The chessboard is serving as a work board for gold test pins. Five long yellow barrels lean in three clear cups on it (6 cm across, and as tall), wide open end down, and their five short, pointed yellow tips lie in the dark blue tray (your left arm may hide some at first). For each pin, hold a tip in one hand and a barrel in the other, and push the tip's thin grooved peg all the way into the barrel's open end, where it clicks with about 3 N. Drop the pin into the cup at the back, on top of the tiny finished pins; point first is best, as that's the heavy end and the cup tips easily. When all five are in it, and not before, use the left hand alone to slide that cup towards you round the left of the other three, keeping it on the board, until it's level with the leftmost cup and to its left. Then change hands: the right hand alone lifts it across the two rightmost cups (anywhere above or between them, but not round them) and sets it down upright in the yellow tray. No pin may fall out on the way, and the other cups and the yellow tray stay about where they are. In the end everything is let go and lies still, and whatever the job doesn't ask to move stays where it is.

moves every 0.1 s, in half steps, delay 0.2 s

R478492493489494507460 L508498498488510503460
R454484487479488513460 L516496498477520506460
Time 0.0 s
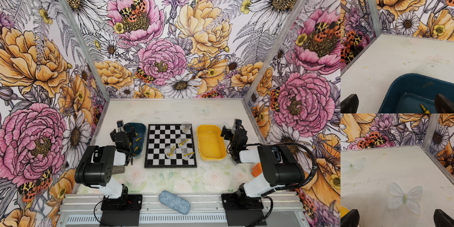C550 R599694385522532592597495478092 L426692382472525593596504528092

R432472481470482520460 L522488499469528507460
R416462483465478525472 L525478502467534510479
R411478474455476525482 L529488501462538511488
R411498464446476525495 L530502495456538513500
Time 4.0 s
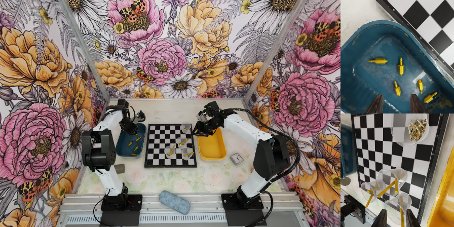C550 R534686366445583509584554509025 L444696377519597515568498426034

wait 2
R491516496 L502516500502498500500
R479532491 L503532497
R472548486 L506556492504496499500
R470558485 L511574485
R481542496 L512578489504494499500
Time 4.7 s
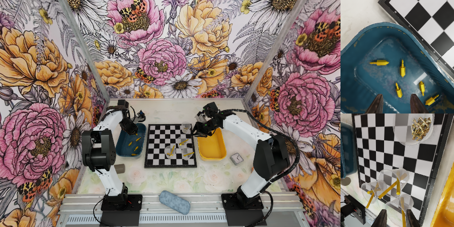C550 R531689364445583508583555510025 L444699377519597516568499426034

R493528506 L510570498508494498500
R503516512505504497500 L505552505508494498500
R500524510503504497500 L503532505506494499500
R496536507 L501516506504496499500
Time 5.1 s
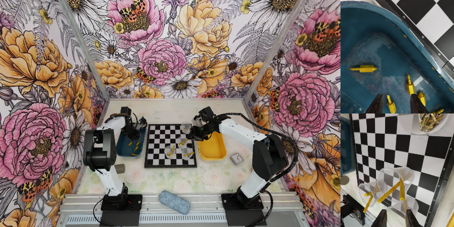C550 R527692362443582508582556510025 L445710374519597516568498427034

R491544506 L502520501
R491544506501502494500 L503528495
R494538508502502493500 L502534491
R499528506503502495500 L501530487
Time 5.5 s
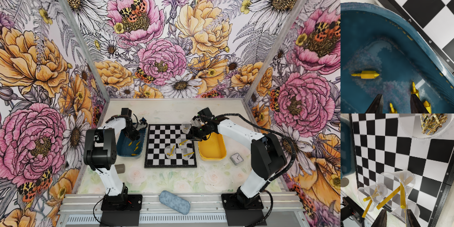C550 R525695363443582508582556510025 L445711377519596519568501427034

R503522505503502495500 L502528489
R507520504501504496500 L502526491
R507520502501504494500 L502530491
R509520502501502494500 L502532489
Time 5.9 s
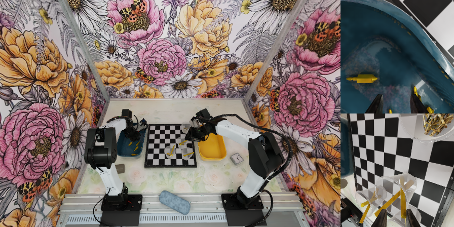C550 R524696363443582509582556511025 L445714377519596519568500427034

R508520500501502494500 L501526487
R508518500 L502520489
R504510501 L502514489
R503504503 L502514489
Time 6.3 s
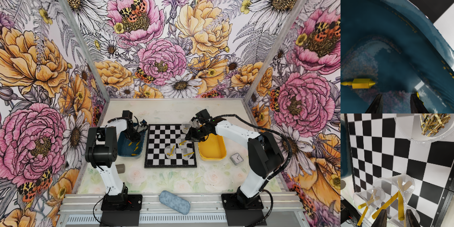C550 R525699363445583509583555510025 L445716377519596518568500427034

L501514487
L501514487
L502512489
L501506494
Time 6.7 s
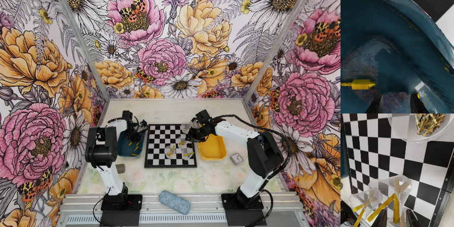C550 R525699364445583510584554510025 L445717376519596518569500427034

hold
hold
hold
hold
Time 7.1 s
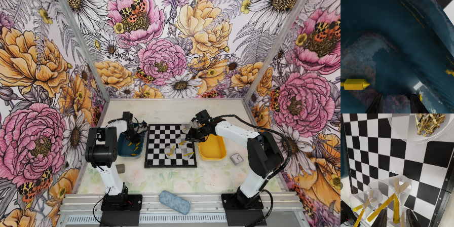C550 R525699364445583510584554510025 L446718375519596518569499428034

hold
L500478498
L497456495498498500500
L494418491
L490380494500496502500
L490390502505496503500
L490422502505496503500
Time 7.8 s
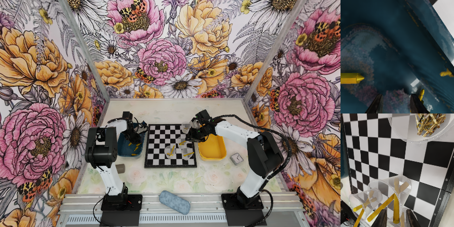C550 R525699364445583510584554510025 L446713373519597514570496428034

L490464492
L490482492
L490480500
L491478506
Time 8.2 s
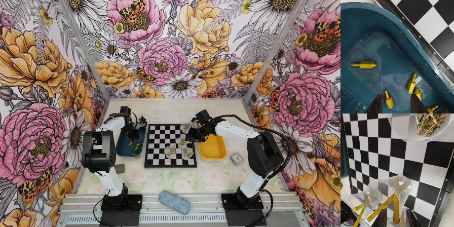C550 R525699364445583510584554510025 L445706373519597515570497429034

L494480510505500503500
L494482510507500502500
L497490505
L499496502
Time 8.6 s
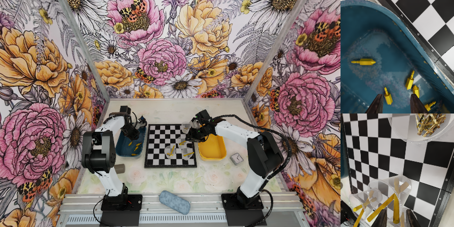C550 R525699364445583510584554510025 L445704373519597515570498429034

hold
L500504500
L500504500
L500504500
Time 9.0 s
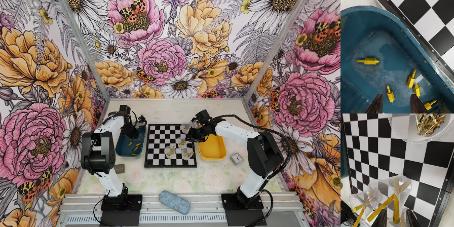C550 R525699364445583510584554510025 L445703374518597517570499429034

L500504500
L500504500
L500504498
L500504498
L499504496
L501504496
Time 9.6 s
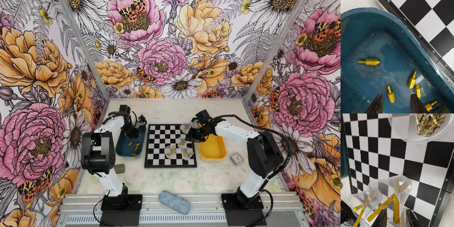C550 R525699364445583510584554510025 L445703374518597517570500429034

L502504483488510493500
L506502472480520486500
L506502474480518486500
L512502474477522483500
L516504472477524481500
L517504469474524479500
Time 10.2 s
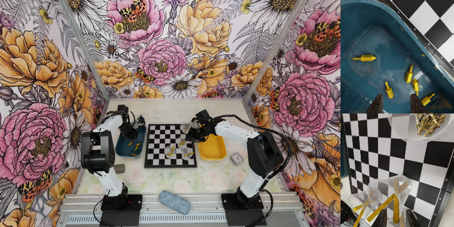C550 R525699364446583510584554510025 L444702372522597511566493425034

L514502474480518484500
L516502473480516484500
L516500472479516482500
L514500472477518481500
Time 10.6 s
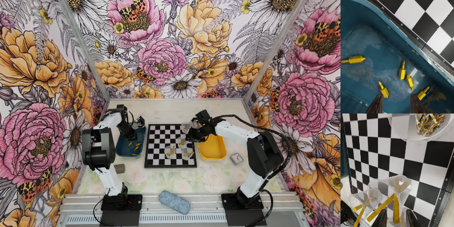C550 R525699364446583510584554510025 L445702369528596501558484420034

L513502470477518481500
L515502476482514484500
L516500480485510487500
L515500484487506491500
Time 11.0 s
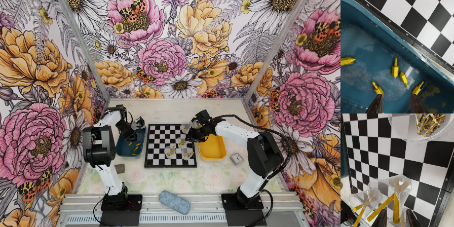C550 R525699364445583510584554510025 L445702367532594493551476417034

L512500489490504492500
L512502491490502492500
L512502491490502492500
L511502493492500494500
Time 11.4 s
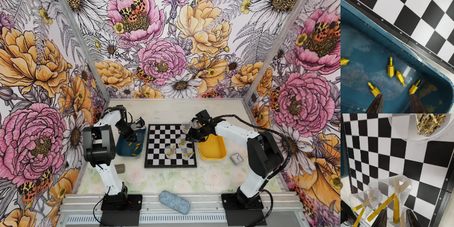C550 R525699364445583510584554510025 L445702366534594491549474417034

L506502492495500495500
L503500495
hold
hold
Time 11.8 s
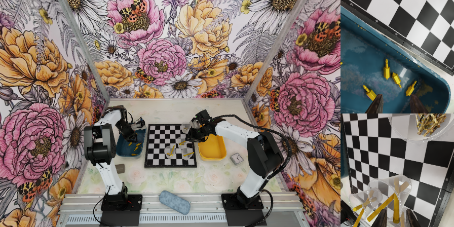C550 R525699364445583510584554510025 L446702365536592487548470418034

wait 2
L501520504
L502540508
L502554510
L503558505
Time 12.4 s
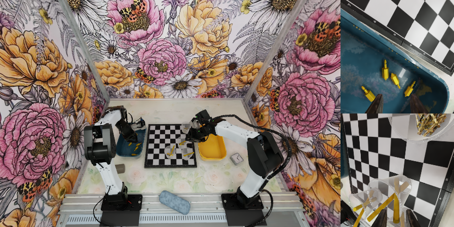C550 R525699364445583510584554510025 L446703365537592487548469418034

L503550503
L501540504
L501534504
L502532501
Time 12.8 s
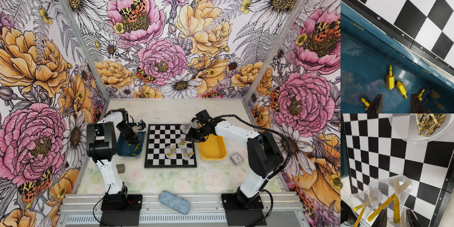C550 R525699364445583510584554510025 L446711366537592487548469418034

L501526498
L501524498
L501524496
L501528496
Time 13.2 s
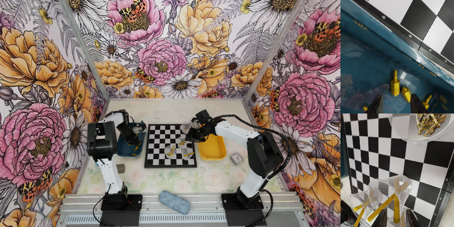C550 R525699364445583510584554510025 L446713367536592488548470418034

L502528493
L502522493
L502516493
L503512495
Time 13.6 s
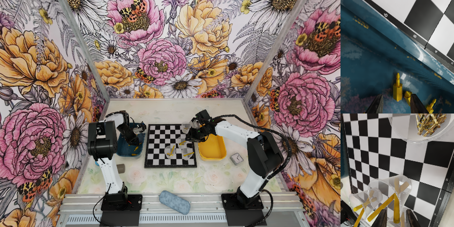C550 R525699364445583510584554510025 L446716367537592488548470418034

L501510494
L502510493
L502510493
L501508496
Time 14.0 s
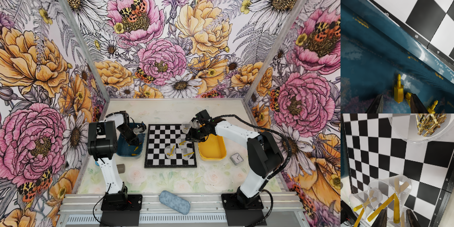C550 R525699364445583510584554510025 L446716367536592488548470417034

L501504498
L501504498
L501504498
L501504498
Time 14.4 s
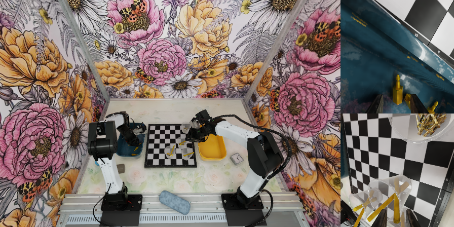C550 R525699364445583510584554510025 L447717366537592488548470418034

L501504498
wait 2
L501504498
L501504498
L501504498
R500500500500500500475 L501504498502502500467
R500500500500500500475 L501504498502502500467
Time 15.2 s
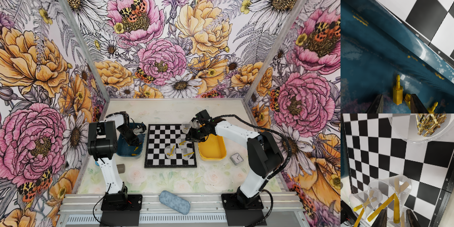C550 R525699364445583510584554510025 L447717366537592488549470418034

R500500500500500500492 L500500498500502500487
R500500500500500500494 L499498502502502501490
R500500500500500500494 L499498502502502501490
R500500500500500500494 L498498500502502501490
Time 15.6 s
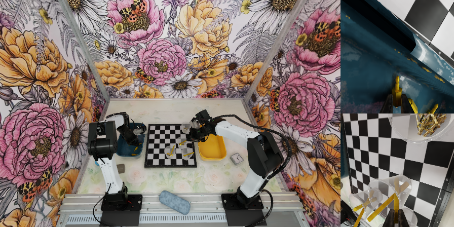C550 R525699364445583510584554510006 L447718366537592488549469418011

R500492500 L498480500
R502486500 L498462500
R504480499 L498434500
R505476497 L498406500
R507472496 L498382507
R507468496 L497374505
R509458496 L514396497512510491490
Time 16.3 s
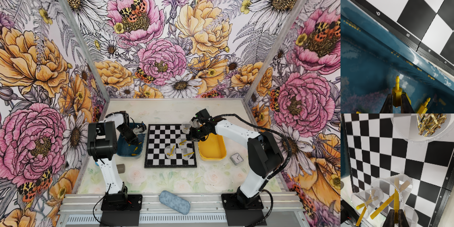C550 R525698363446584508584553509006 L447711366537592488548469418011

R511450495 L531418491519518483490
R513436495 L545432491527526475490
R515426492505498503494 L556438495534530469490
R508420492505498505494 L558440500539530464490
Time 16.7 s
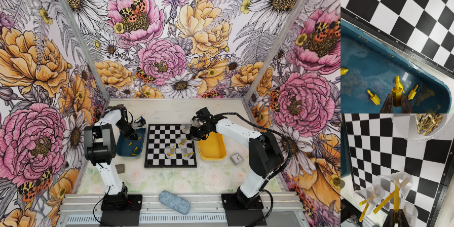C550 R526694364447584508585553508006 L449700367541591492542474413011

R501422487503500505494 L560440508543532463490
R482428486500502510494 L561438514544532463490
R466434486500504516494 L563436514546532462490
R451438485499506521494 L563434514546532462490
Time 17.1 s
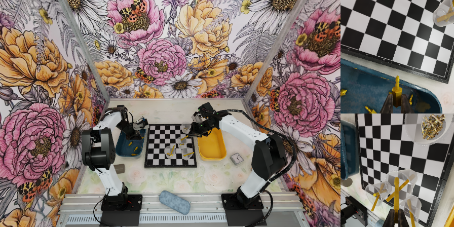C550 R526684364445583509583554509006 L457695366553585498525482405011

R441438485499506523494 L561432512548532462490
R434432491502506526494 L561430512548532460490
R434426499505508530494 L562430508548532460490
R433426502507508529494 L557432507544530463490
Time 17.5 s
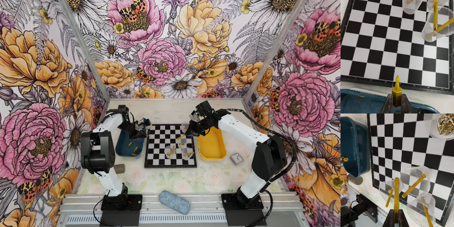C550 R519679362440579508580560505006 L465690366566575503509497400011

R433426502507508529494 L552432504541526465490
R450436504508506525494 L536442504533518474490
R454438505508506523494 L525448502524510482490
R458442504505508521494 L517454502518506488490
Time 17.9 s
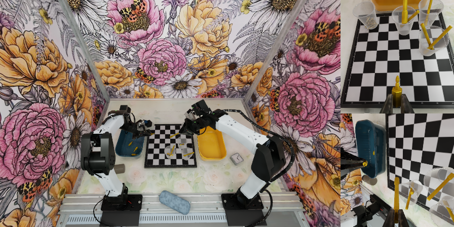C550 R510674362432573510573568503006 L472686366576565505496511401011

R455440503508506523494 L515456503514502488490
R464448503509504519494 L513460501510502491490
R470452503508504517494 L511462502510502491490
R472454505508504517494 L511462502508502492490
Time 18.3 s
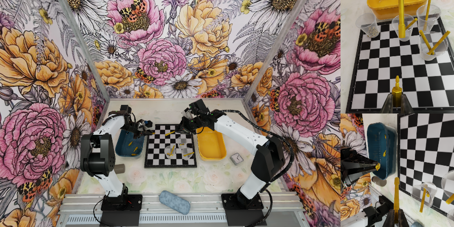C550 R505670362428569511569572501006 L473684366577563506495515401011

R470454505508502517494 L511462502508500492490
R472454505508502517494 L511462502508500492490
R472454505508502515494 L511460502508500492490
R472458503508502515494 L511460502508500492490
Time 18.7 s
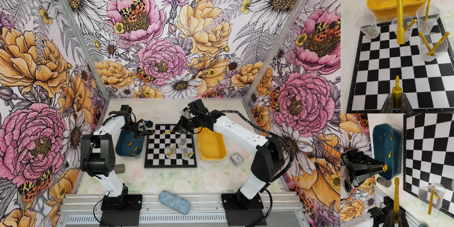C550 R502668362426566512567575499006 L474684366577563505494515401011

R472460503508502515494 L511462502508500492490
R478466503509502512494 L509462502508498492490
R484470504509502510494 L507462502506498492490
R489472505508500508494 L507464502506498492490
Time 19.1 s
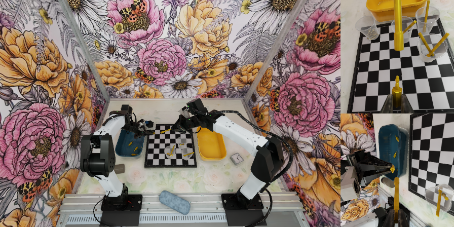C550 R500666362424564513564577499006 L475684366578563505494516402011

R491474504508500508494 L507466502506500492490
R491474504508500508494 L505468503506500492490
R491476504508500508494 L505476503505500495490
R492478502508500506494 L501484504
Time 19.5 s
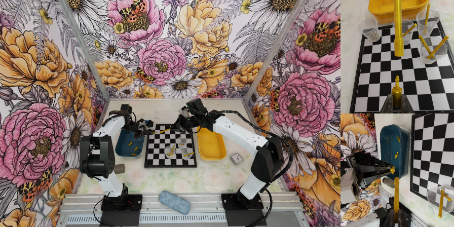C550 R499665362423563513563577499006 L475681366579561507494518402011

R494480499505500505494 L501490504
R498484499 L499494504
R500486498
R502488500
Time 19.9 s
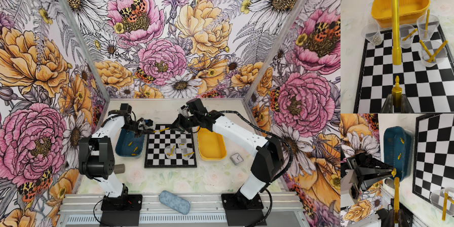C550 R498664363422561514562579500006 L476679366580560507495519402011

R502490500
R502494500
hold
hold
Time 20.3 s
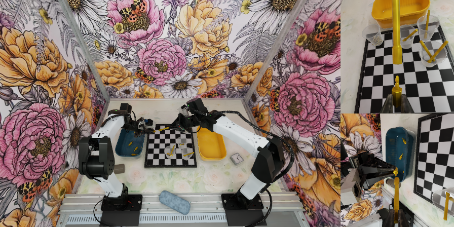C550 R498662363422560515561579501006 L476679366580560508495519402011

hold
L506500499498496500491
L510498498494492499491
L513496495494492499491
L513500495494494499491
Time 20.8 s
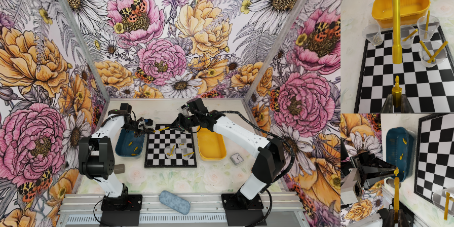C550 R498662363422560515561579501006 L476678366580560508496518402011

L511504493496496501491
L509510494
L509510494
L509510494
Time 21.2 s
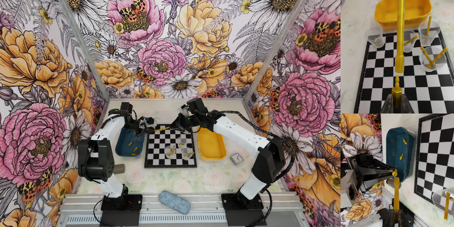C550 R498662363421560515561579501006 L478676366580559509499517401011

L508510492
L508510492
L506512492
L502516493
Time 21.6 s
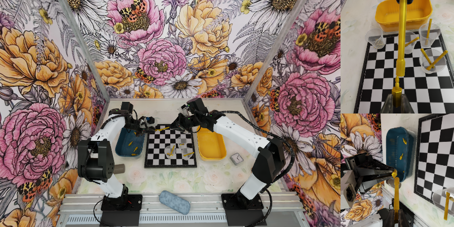C550 R498662363422560515561579501006 L479675366580559509499517401011

L501518496
L501518496
L501518496
L501516496
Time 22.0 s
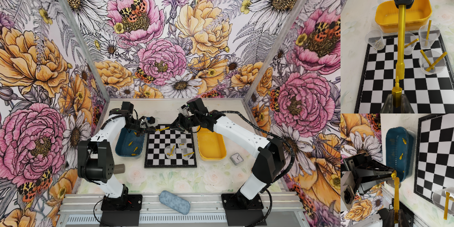C550 R498662362422560515561579501006 L479675366580559509499517401011

L499512496
R497498503 L497510497
R497496503 L498508499
R497496503 L498508499
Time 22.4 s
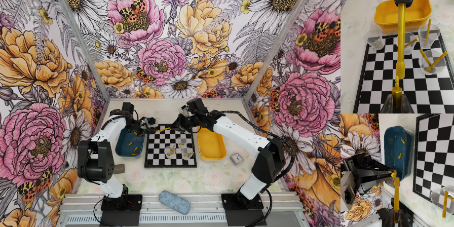C550 R499663362422561515562578500006 L479676365580559509499517401011

R497496503 L498508499
R497496503 L498508499
R497496503 L498508499
R497496503 L498506499
R497496503 L500504498
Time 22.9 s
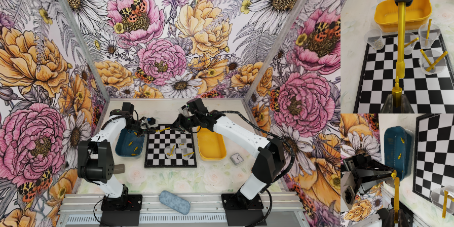C550 R499663362423561515562578500006 L479676366580559510499517401011

R497496503
R497496503
R497496503
R497496503 L496508499
R497496503 L492514500
R497496503 L489518498
R496498501 L487518499
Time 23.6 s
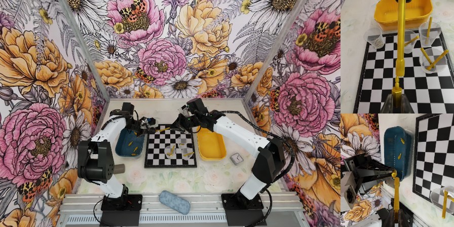C550 R499663362422561515562578500006 L479677366579560510499517401011

R506512492495500495495 L489506507
R510520489492500492495 L494504510505500495491
R512520489490500492495 L496506509504500493491
R510520489490500492495 L500502508502500493491
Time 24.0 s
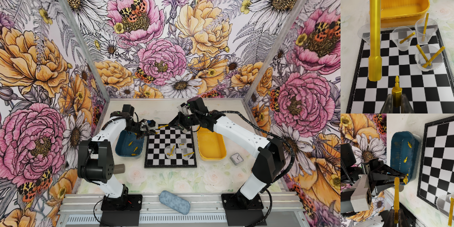C550 R497660364420557518558581505006 L478680363579561507498515401011

R510518489492500492495 L503492514504500493491
R506514492495500495495 L504488516507500494491
R503508497 L502488516507500494491
L499488515506500492491
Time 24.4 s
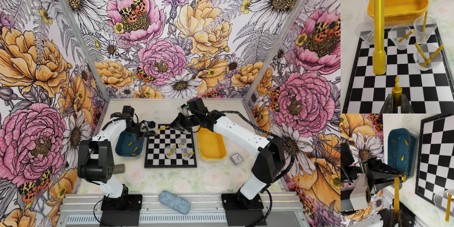C550 R498662363421560515561580502006 L478681363579561507498514401011

L499488515504498493491
L499488515504498493491
L503488512504500493491
L502490510502500493491
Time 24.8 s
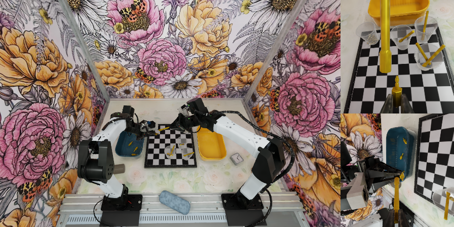C550 R498662362421560515561579501006 L478681363579561508498515401011

L501490506
L501490506
L501490504
L501492504
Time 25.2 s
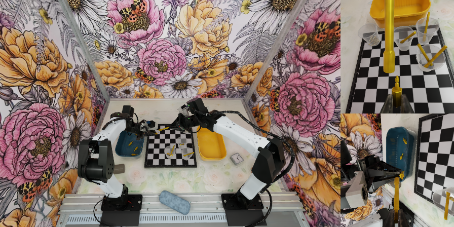C550 R498662362421560515561579501006 L478681364580559508499515401011

L501494504
hold
hold
hold
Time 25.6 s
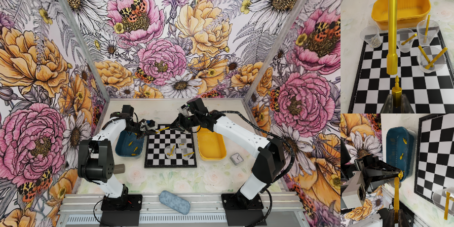C550 R498662362421560515561579501006 L479680365581558509499516401011

hold
L494500501500500502491
L489498505
L483498506501500504491
L484500504
L491500498
